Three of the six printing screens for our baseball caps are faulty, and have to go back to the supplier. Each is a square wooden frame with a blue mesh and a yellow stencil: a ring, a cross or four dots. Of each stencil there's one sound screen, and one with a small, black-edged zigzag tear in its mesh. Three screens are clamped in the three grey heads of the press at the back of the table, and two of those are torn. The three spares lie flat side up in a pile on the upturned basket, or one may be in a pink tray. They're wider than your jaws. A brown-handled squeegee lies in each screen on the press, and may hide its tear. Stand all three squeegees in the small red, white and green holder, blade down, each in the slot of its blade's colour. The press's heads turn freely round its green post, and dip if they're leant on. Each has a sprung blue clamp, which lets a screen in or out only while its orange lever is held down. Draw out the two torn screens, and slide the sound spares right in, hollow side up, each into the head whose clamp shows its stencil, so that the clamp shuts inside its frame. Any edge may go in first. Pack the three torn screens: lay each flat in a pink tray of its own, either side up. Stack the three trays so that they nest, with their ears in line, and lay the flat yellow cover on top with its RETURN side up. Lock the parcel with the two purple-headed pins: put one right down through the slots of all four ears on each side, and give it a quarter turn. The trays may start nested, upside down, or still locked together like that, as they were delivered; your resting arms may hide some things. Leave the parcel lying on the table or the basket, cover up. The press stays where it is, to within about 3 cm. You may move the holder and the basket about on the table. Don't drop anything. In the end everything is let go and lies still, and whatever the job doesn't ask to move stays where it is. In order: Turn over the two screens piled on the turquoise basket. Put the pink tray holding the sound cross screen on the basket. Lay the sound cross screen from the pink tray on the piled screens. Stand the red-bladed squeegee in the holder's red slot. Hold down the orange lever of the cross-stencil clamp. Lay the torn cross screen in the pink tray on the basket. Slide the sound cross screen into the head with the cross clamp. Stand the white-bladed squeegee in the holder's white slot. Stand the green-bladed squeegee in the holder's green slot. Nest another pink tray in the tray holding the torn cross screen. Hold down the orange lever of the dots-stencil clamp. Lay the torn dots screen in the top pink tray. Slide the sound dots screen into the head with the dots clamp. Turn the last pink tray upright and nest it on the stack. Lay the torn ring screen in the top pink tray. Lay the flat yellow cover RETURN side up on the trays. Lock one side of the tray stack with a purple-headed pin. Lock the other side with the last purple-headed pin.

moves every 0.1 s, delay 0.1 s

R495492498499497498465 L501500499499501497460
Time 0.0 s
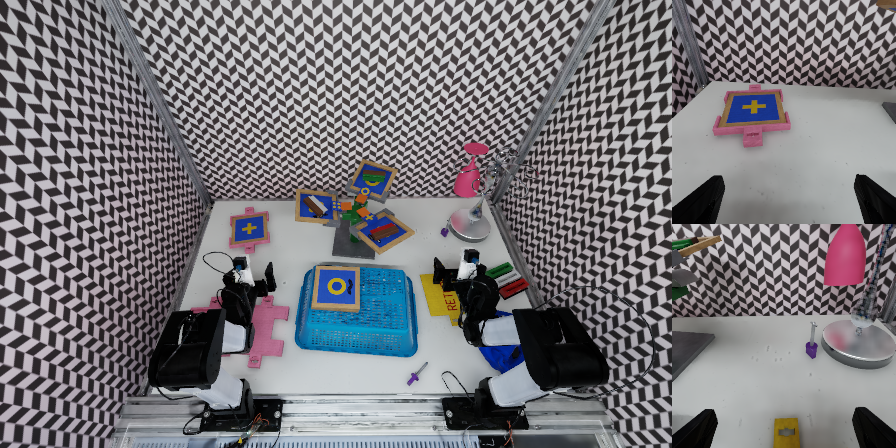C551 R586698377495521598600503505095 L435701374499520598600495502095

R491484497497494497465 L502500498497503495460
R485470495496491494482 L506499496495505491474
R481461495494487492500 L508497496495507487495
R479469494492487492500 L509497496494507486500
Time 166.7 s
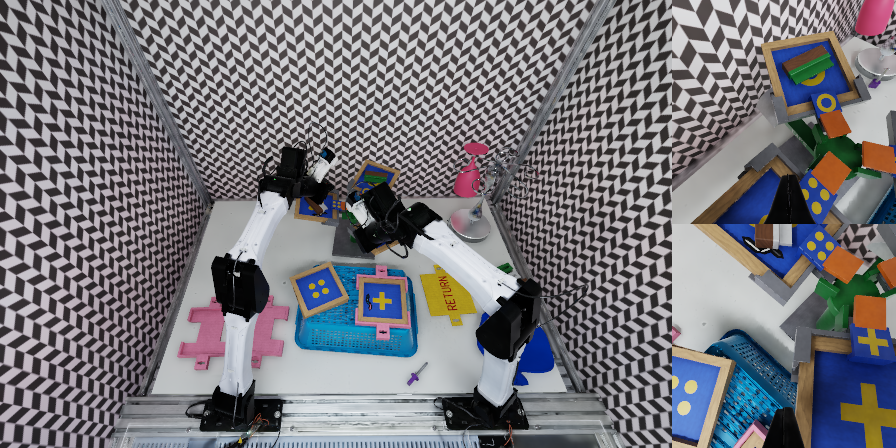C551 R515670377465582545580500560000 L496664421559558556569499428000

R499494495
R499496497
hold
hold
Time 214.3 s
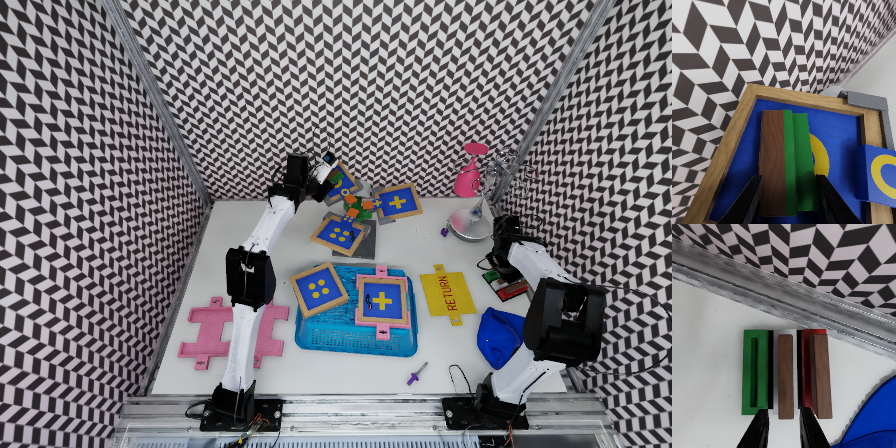C551 R630705367548586518536499407023 L493675439550551570571522433039

L503503500
L503502501
L503503501
L503503501
L503502500
L503502500
L503502500
L503502500
L502502500
L502502500
L502502499
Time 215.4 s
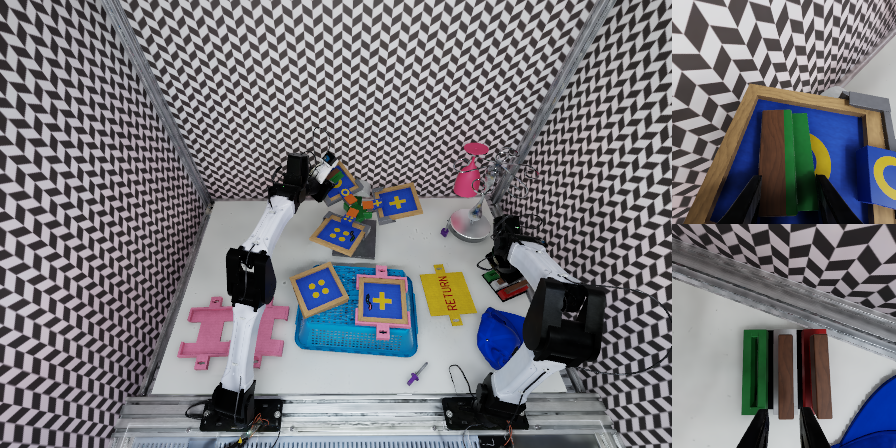C551 R630706367548586518536499407023 L493675439550550571571522434039

L502502499
L501502499
L501502499
L500502500
L500502500
L500502500
R494497498501496502516 L503498498
R488495496501493503516 L505494496
R478489491501487507510 L505487495
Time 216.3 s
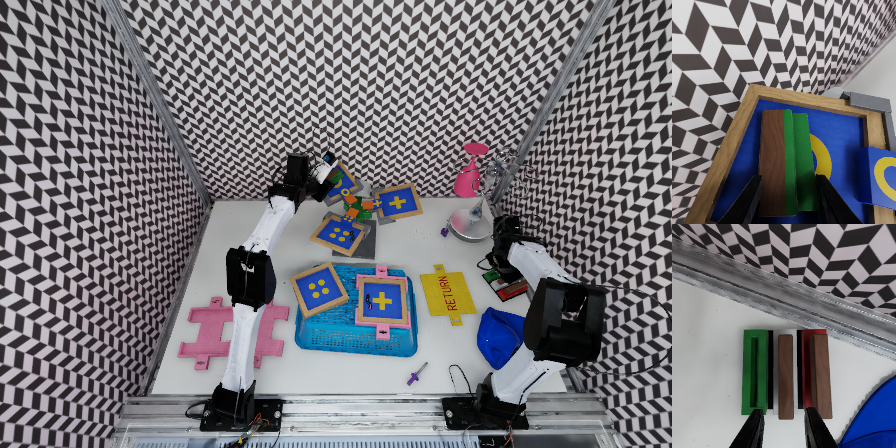C551 R630706367548586517538498407038 L493675439550550571572522434039

R469481488503482511500 L505479493500501500490
R461475486504478514500 L506471482501505500490
R457475484503475515500 L507463473503508500490
R459482484501476515500 L509459461505513500490
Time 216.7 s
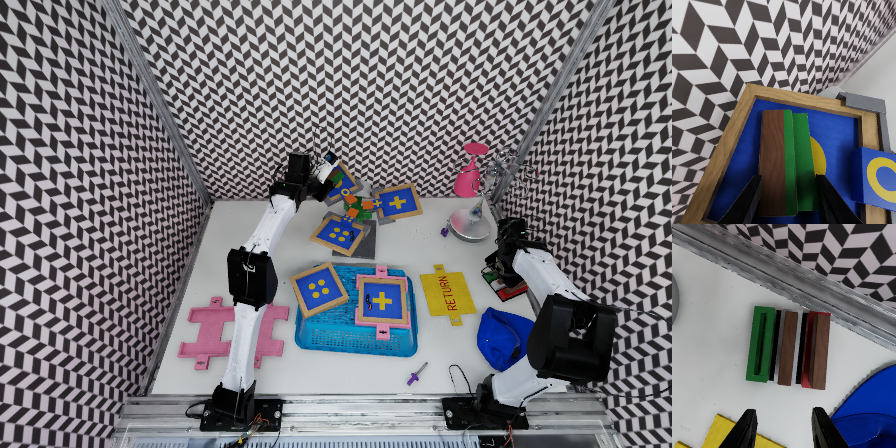C551 R623700363536589528551506414039 L493675438550553569571521433039

R462488485500478514500 L512450451507517500490
R464491485500479513500 L514446447510519500490
R470493488500484510500 L513445458512517499490
R471491488500484510500 L514445458513518498490
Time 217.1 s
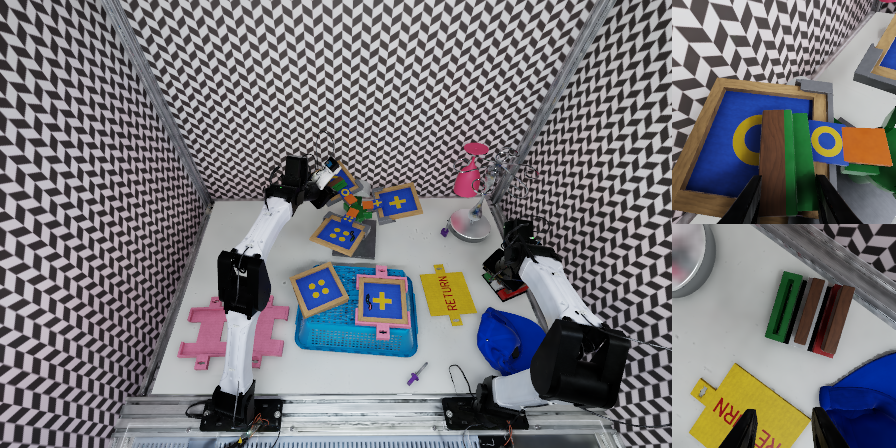C551 R615696360521592533565512425039 L495671425556555562562521424039

R472489488501484510500 L514447457513519498490
R470488486501483511500 L514450450512520498490
R474488488502486510500 L513451458512518498490
R473489487501485510500 L513452455513519498490
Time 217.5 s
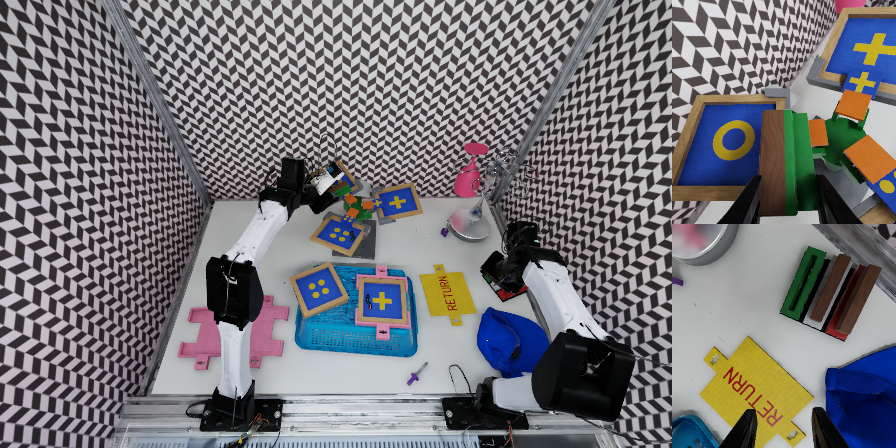C551 R609693357510593535572517433039 L498666415564553556551524418039

R472490486501484511500 L513456451512520498490
R469488485501483511500 L513460443511521499490
R474488488502486509500 L512461454510518498490
R473488488502486510500 L511462452511518498490
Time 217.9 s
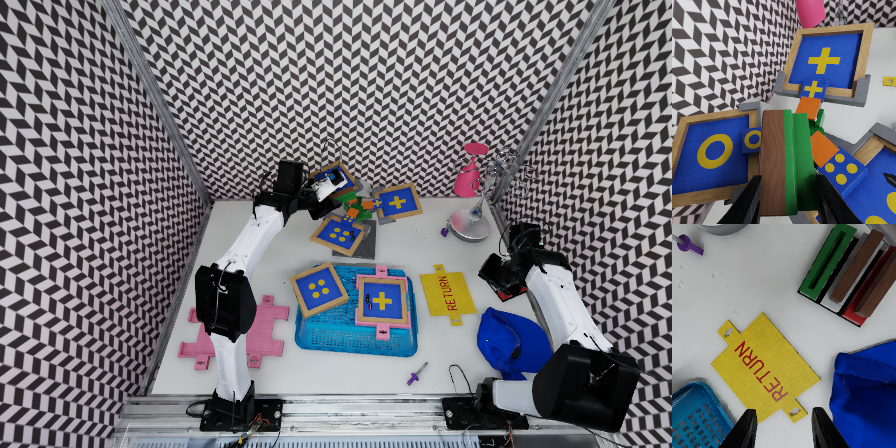C551 R604691354500593536579522442039 L501661404571551548539529412039

R470487487502484511500 L511467449511519498490
R466485486503482512500 L511472441510521499490
R472486489503485510500 L510470452509518498490
R472485489504485510500 L510472451510518497490
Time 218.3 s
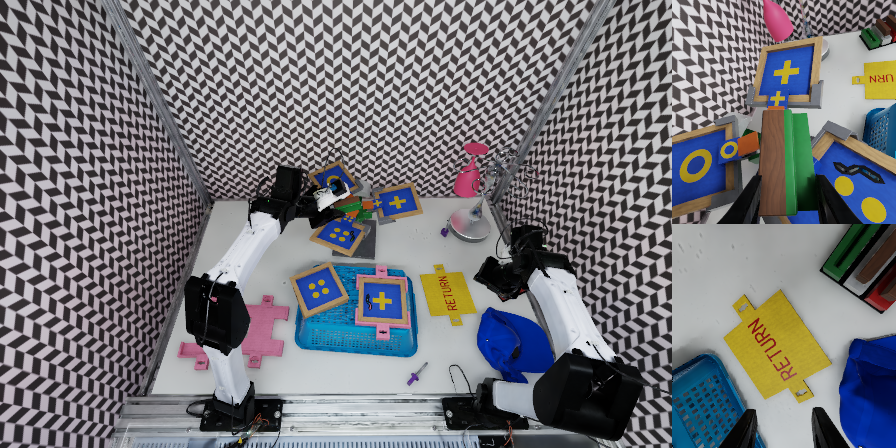C551 R598690351489593535583528452039 L503659393577550540526533409039

R470485488503484511500 L509477448510519498490
R467482487504482512500 L510482441509521498490
R472484489504486510500 L509477453509518497490
R472483490504485510500 L508479452509518497490
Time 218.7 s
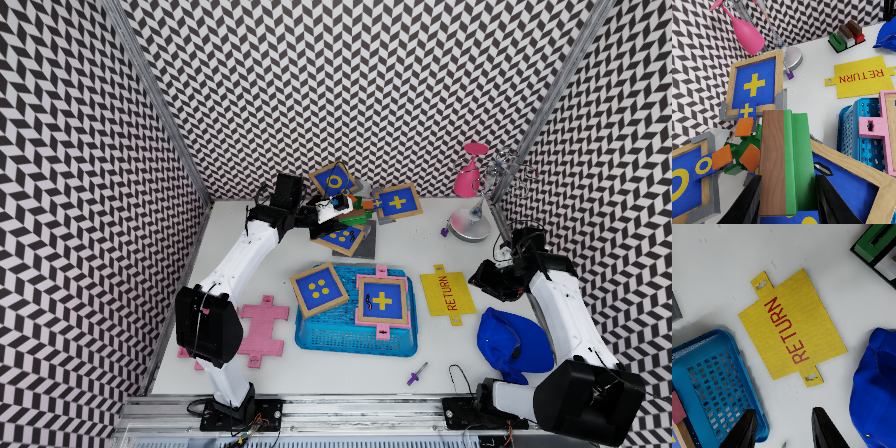C551 R593688348478592533586534461039 L506659381582549530512536408039

R470482489505484511500 L508484449509519497490
R467480488505482512500 L509490441509521498490
R471481490505485511500 L508487450508518497490
R470481489505485511500 L507488451508518497490
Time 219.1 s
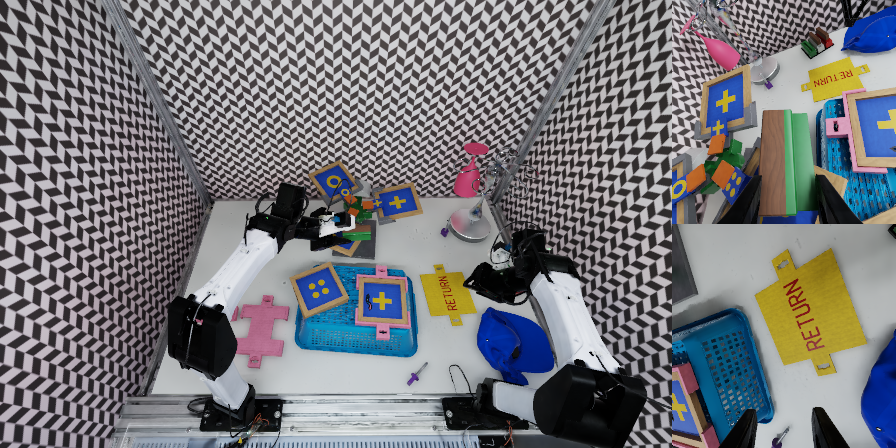C551 R588687346468590530587540471039 L508661370584550520498540408039

R469481488505484512500 L506491451508518497490
R466480486505482513500 L507497444508520497490
R470481488505485511500 L506493451507517496490
R470481488505485511500 L505494452508517496490
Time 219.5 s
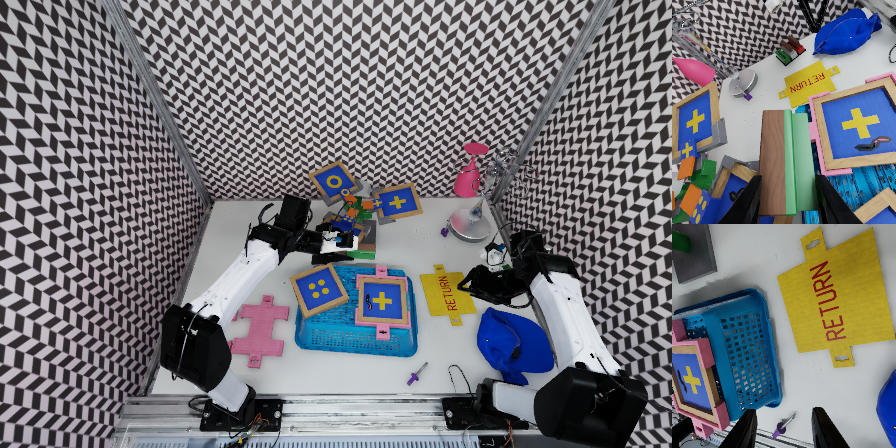C551 R583685343460587527586546480039 L510665360586550511487542410039

R469480487505484512500 L505497452508518496490
R467480486505482513500 L506502447508519496490
R471481488505485512500 L505497455507517495490
R470482487504485513500 L505498456507516495490
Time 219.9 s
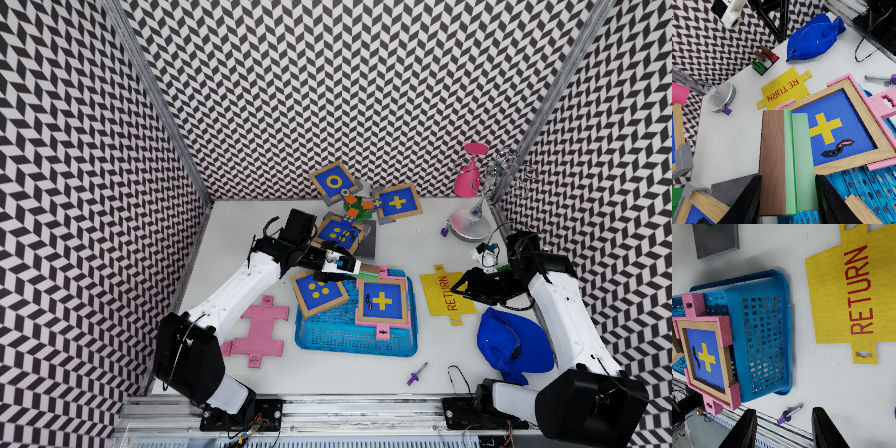C551 R577683341451584523585552491039 L512670349586552501474544414039

R469482486504484513500 L505499456508517495490
R467482484504483514500 L506504450508518495490
R471483487503486513500 L505499459507516494490
R471483486503485513500 L504499461507515494490
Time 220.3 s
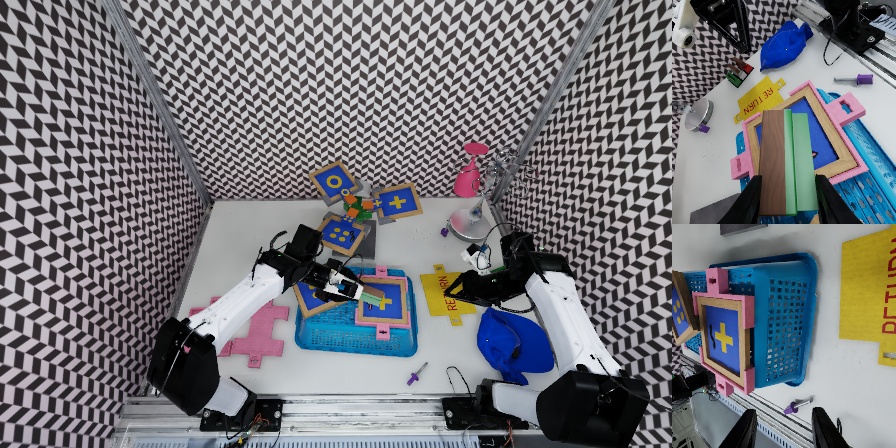C551 R571681338442579517581559504039 L514678336584554489460546420039

R469483485503484514500 L505500461508516493490
R466483484503482515500 L506505454507517494490
R462482481503480517500 L505503458507516494490
R458481478502477519500 L504499465506514493490
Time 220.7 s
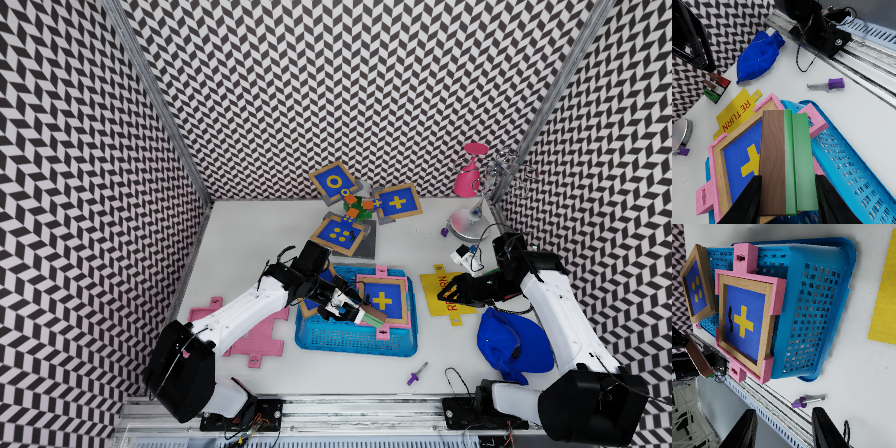C551 R564680335434574509575564516039 L516684325581555480450547428039

R456481476502475520500 L502491478506510493490
R455481475502475521500 L501487485505507493490
R456479475502476522500 L500483489504505493490
R457478475502476522500 L500483490503504493490
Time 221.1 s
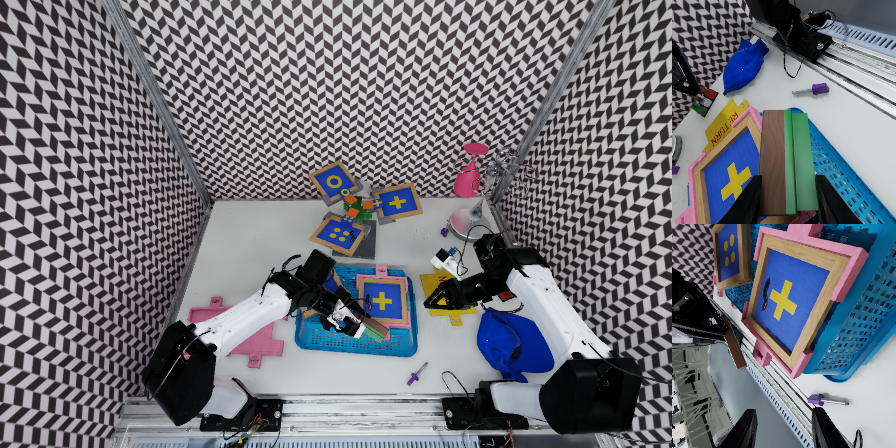C551 R553679329425565492560573534039 L516686322580555477446550432039

R469481481501483518500 L499484490502504493490
R471482483501486517500 L499484489502504494490
R473483484501489515500 L499486490501504495490
R472484483500488515500 L500491493500503496490
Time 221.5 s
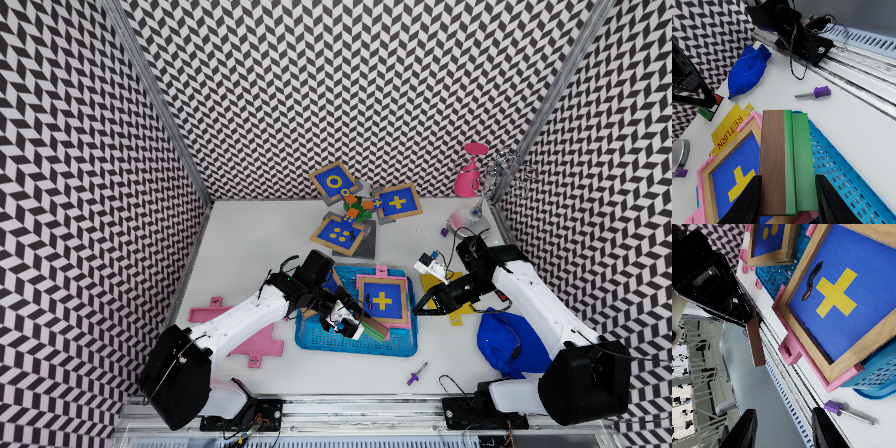C551 R546678325421558481547577542039 L516684321582553478447553434039

R474487486499490514500 L500497496
R481488490499494512500 L500501498
R484490491499496510500
R485491491498497509500 L499502500
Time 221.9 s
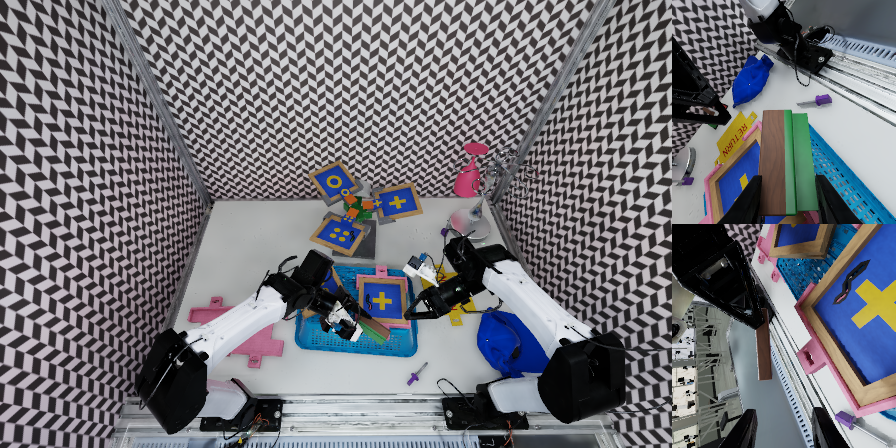C551 R540677323420554475538579548039 L517682320583550475447555435039

R485493489497498508500 L499502500
R485493489497499507500 L499502500
R486493490497499507500
R486491490498499507500
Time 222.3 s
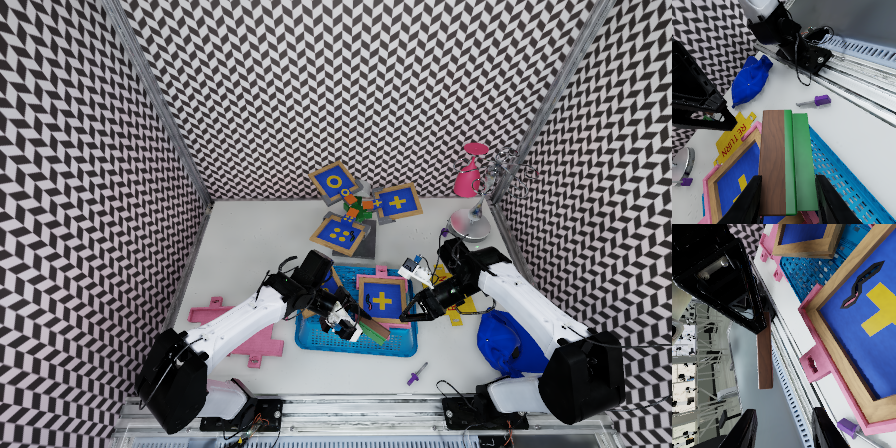C551 R537678322420553473537580548039 L516682320583550475447555435039

R488489491498499507500
R491488490498500507500
R493488491497500507500
R494488490497499507500
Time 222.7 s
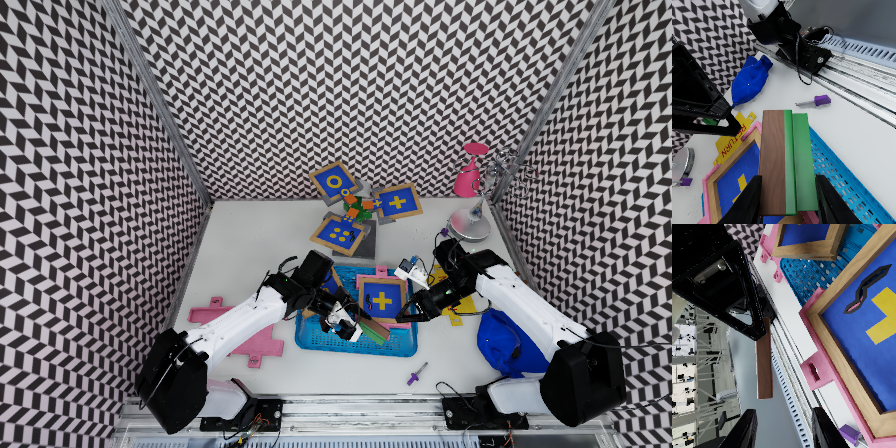C551 R536679322419553474537580548039 L516682320583550475447555435039

R494487490497499507500
R494488490497499507500
R495489491498499506500
R497492494498499505500
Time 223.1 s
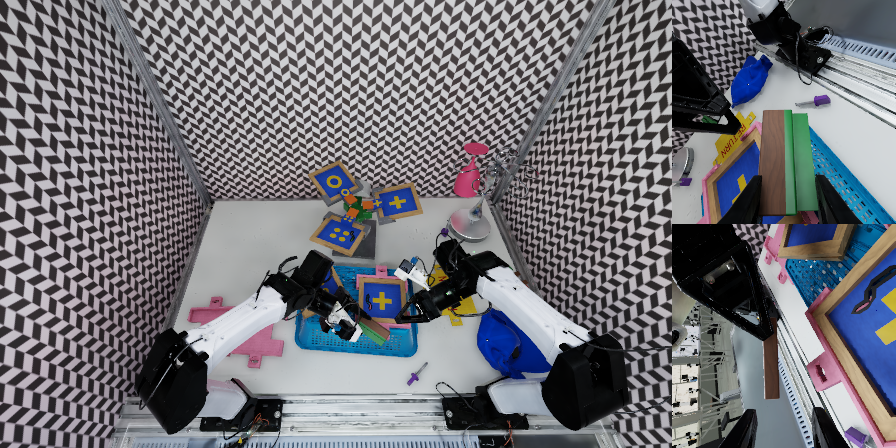C551 R535677320418550473534581547039 L516682320583550475447555435039

R498495497499499503500
R499498498
hold
hold
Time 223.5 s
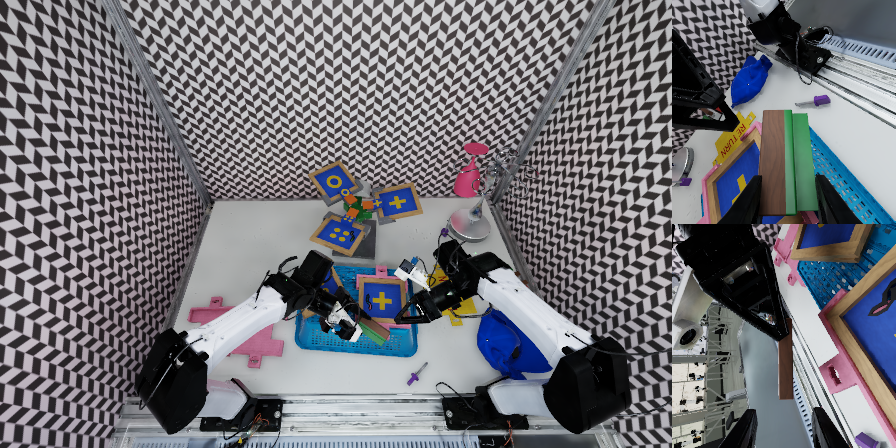C551 R534676320416547472531583547039 L516682320583550475447555435039

hold
hold
hold
hold
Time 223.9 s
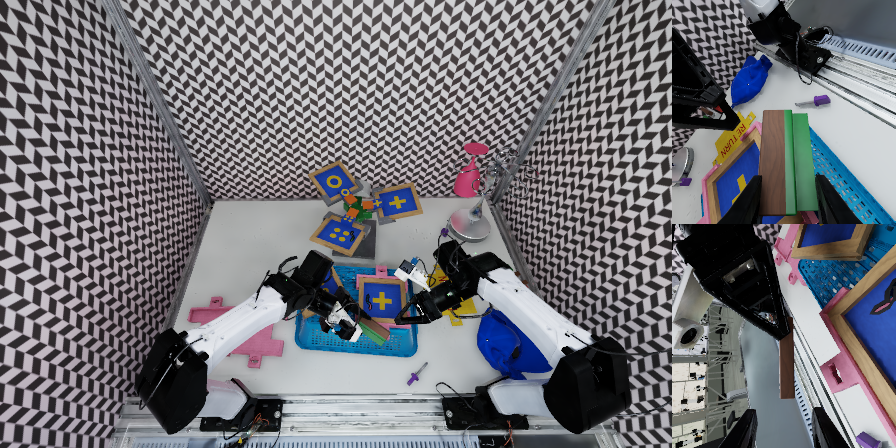C551 R534676319416547472531583546039 L516682320583550475447555435039

R496506497
R492510494501501500500
R487513492
R486510496502503501500
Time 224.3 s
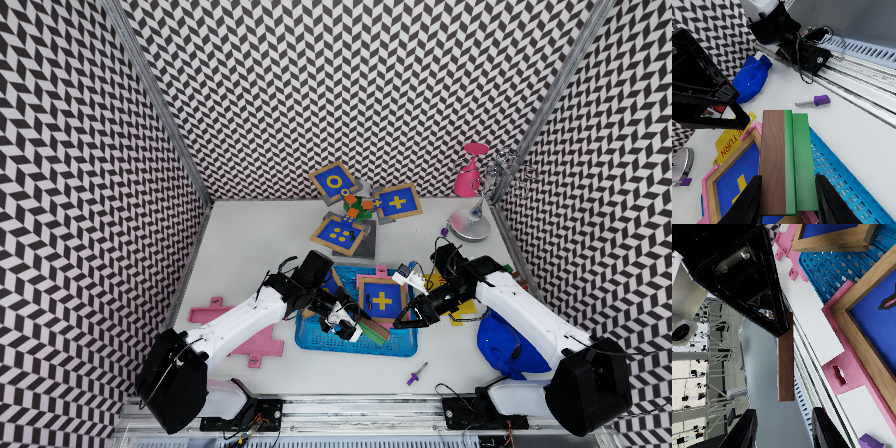C551 R532679316417547469530584545039 L516682320583550475447555435039

R488506502503503501500
R489505506503504501500
R489505507503503500500
R490505505502503500500
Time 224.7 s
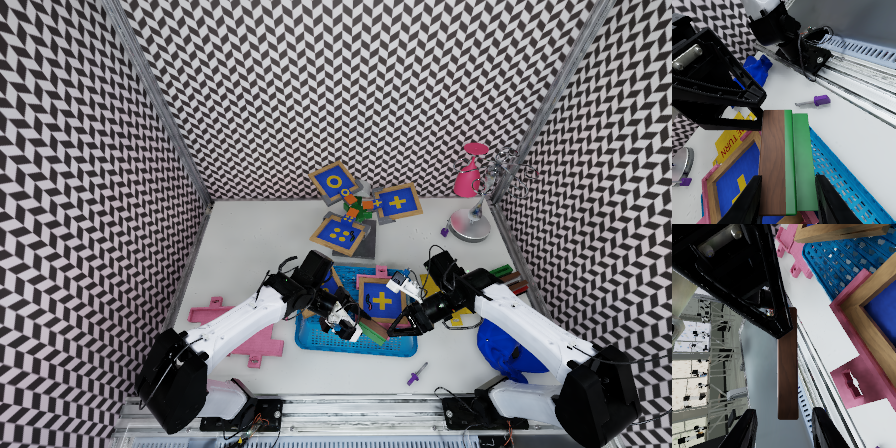C551 R529681314416546470529584546039 L516682320583550475447555435039

R492504506503503499500
R493504506503503499500
R492504506503503499500
R492505505503503499500
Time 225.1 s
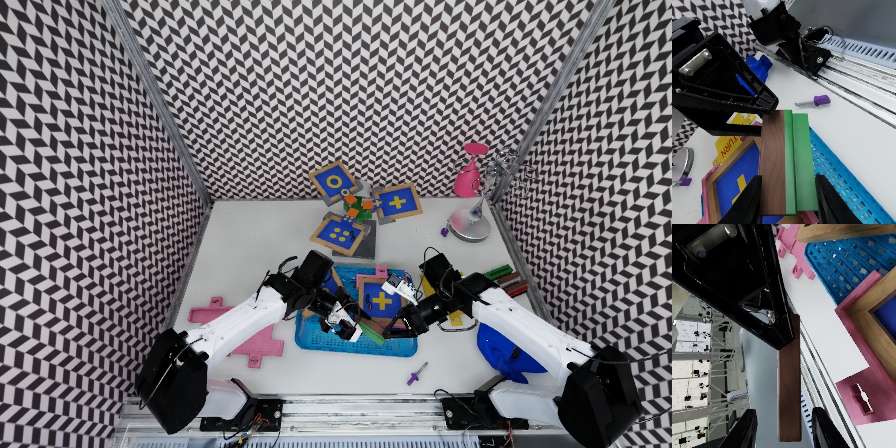C551 R526682313416545469528584546039 L516682320583550475447555435039

R494505506503503499500
R497503507503503499500
R499501508504503499500
R499501507503503499500
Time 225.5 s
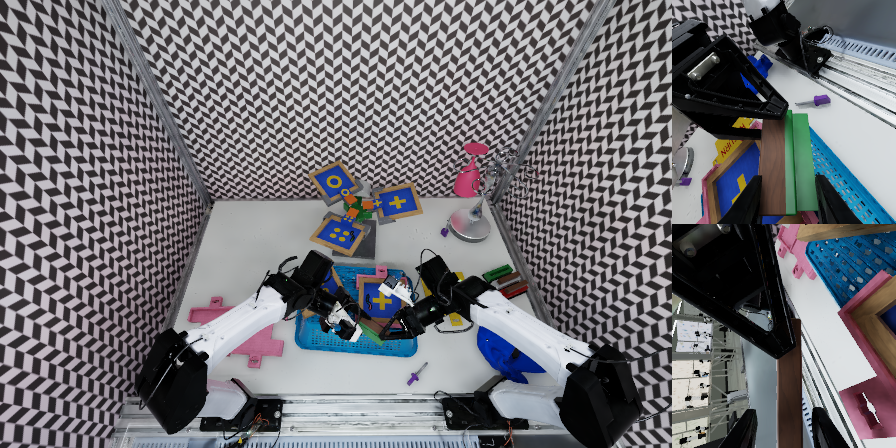C551 R525682313416545469528585545039 L516682320583551475447555435039

R500501507503503499500
R500501507503503499500
R500501505503502499460
R500501504502502499460
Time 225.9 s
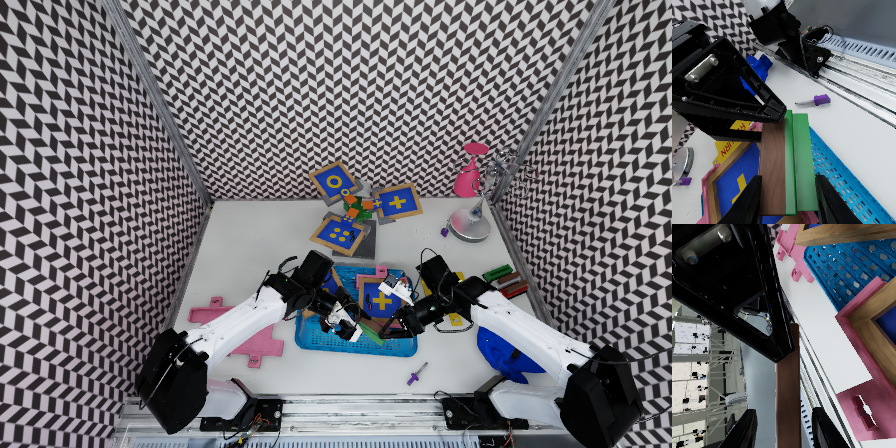C551 R525683314416546472530583546017 L516682320583551475447555435039

R500501503501501499482
R500499502501501500487
R500499502501500500487
R500499502501500500487
R500499502
R499500501
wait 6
L500500501500499501522
L500500501500499501522
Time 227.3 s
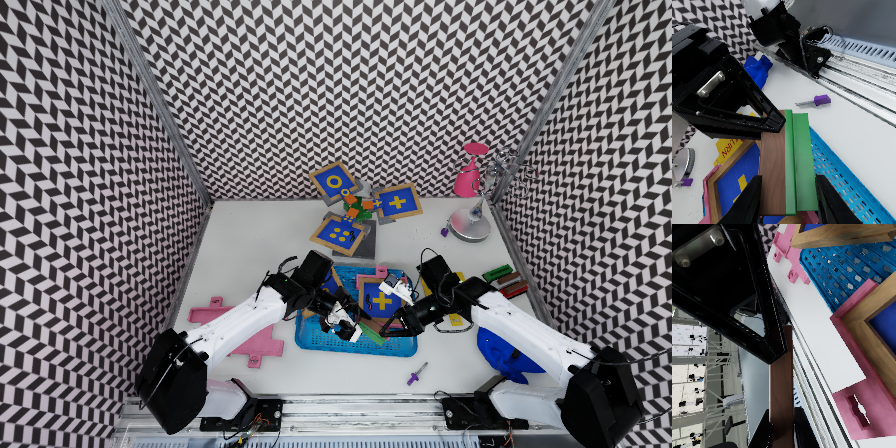C551 R525683314416547472531583546013 L516682320583551475447555436039

L500500501500499501520
R500499498
R500498497
R500498497 L501498499
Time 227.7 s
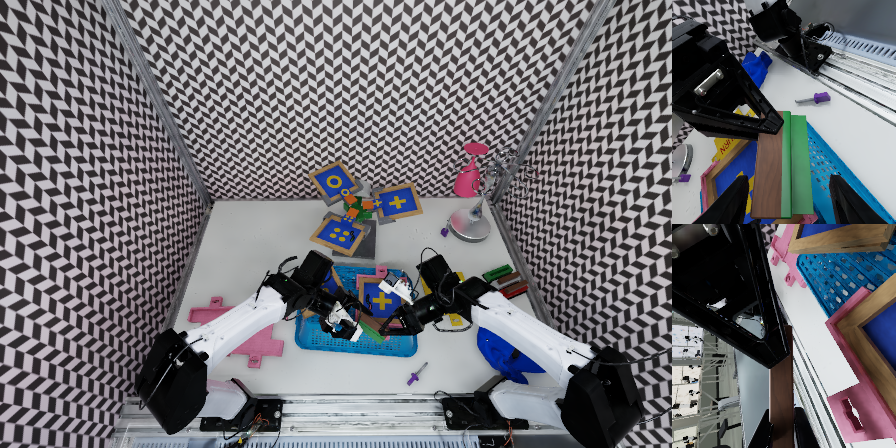C551 R525683315416548474531582548013 L516682320582552476447554434060

R506496501498503499490 L495495502
R511493505497506497490 L489492504
R521488512497512494490 L480485506
R530484518498517491490 L475478509502501497500
R538483522498522488490 L474478504500502498500
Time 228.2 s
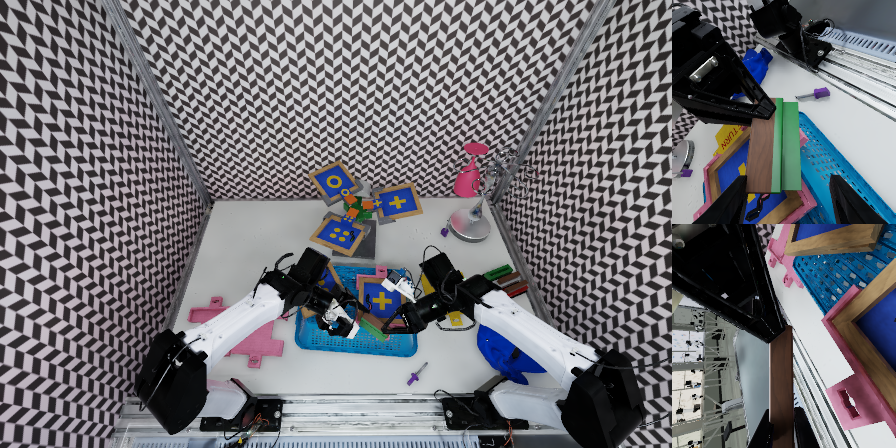C551 R527681317416549477536582545014 L513681323582552478448554434060

R541485522496523485490 L475483497498503498500
R541489519494522484490 L486484494499505497500
R541492518493522484490 L493486494500504496500
R542494517493523484490 L498488494501504496500
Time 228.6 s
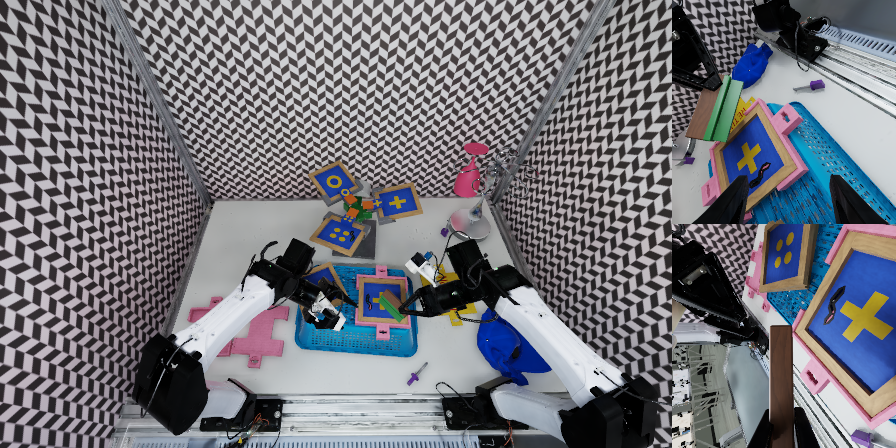C551 R540673327420560499556576533014 L506678324581554477447552433060

R542495516493523484490 L500490497501503496500
R542495516493523484490 L501489498501502495500
R542496516494523485490 L501489499501502495500
R542499517494524485490 L501490500501502496500
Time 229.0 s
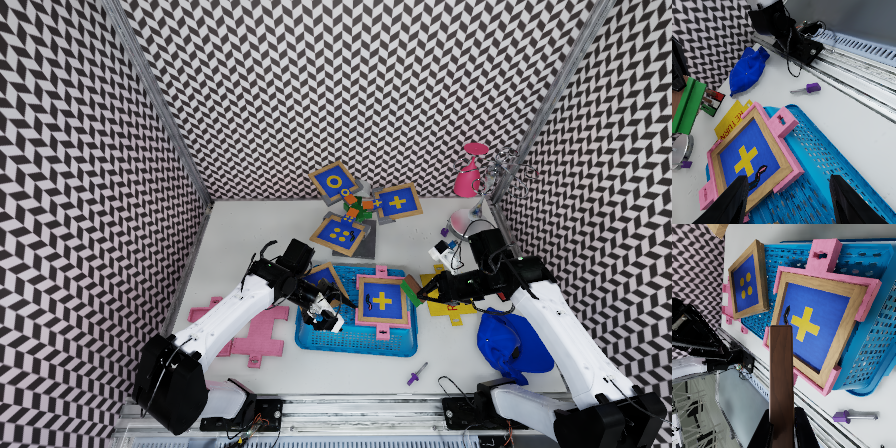C551 R552670334430570515572568515014 L506678323581553476446552434060

R543503518493524485490 L501492500501501497500
R543505519493524485490 L500495500
R544507521493524484490
R544510521493525484490
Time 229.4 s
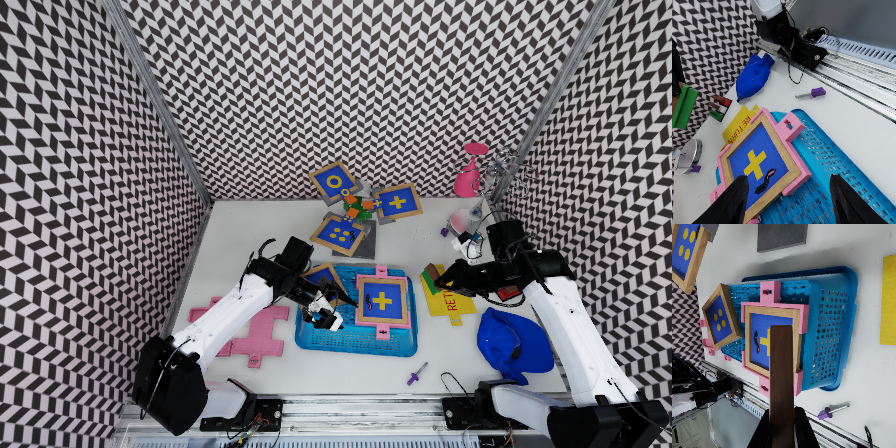C551 R563669341445579527581558495014 L506675323583550476448555435060

R544511521494525484490
R545513521494526485490
R546514522495526485490
R547515525496526484490
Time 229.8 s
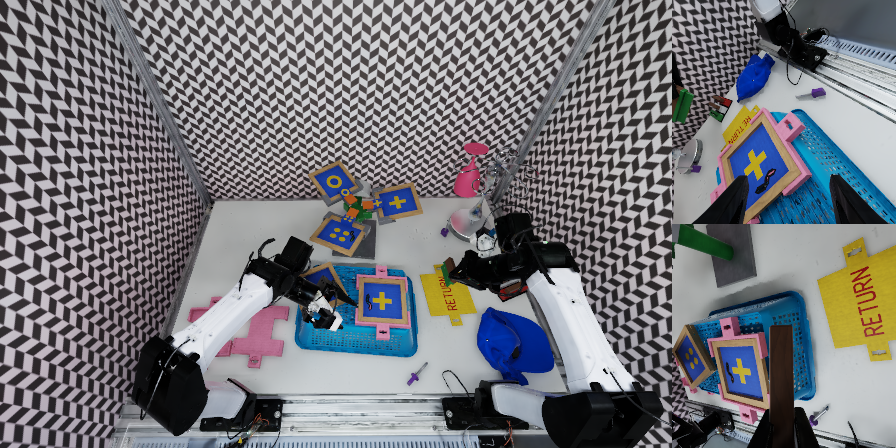C551 R575672347463587532585545473014 L506675323583550476448555435060

R547516526498526484490
R547518527498526484490
R548519527499526484490
R537515520499519487490
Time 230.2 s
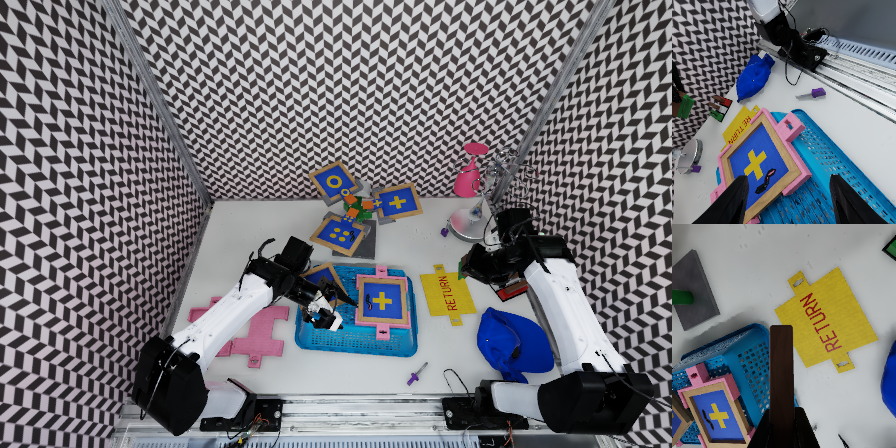C551 R586677354483592535582533453014 L506675323583550476448555435060

R537516519499519487490
R539519519499521487490
R534517516499518489490
R537521516499519488490
